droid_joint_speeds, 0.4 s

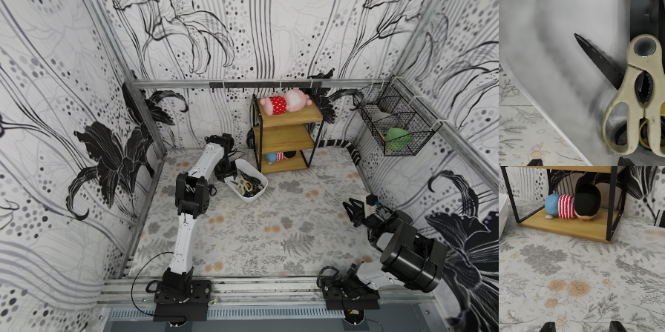R joints -42 82 15 40 -69 -25, 293 -362 132, 87 47 -16, 48 -88 -2, 36. L joints -16 139 132 -81 8 -27, 450 156 100, 0 -12 -99, 19 -97 12, 44. Camera -128 62 893, 64 -1 -77, -1 -100 -1

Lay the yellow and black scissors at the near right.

[0.00, 0.00, 0.00, 0.00, 0.00, 0.00, 0.60, -0.08, 0.07, 0.08, 0.03, 0.07, -0.19, 0.50]
